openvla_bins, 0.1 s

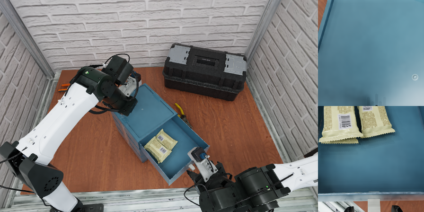R 114 207 625, -48 -12 87, 78 -52 36, 35. L -115 9 706, 19 30 94, 86 42 -31, 0. Camera 824, 0 -57 -82

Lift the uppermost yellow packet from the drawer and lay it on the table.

128 127 126 128 128 128 101 128 128 128 128 128 128 0
